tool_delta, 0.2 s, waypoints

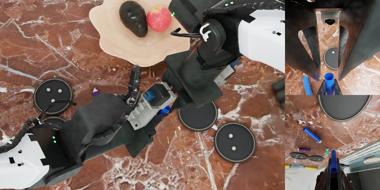R 47 601 208, -42 87 -26, 51 -1 -86, 23. L 29 629 197, 73 52 44, 52 -1 -85, 13. Camera 718, -1 94 35, 100 1 0

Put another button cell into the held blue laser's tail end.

R504500494500500500501 L500500500500500500493
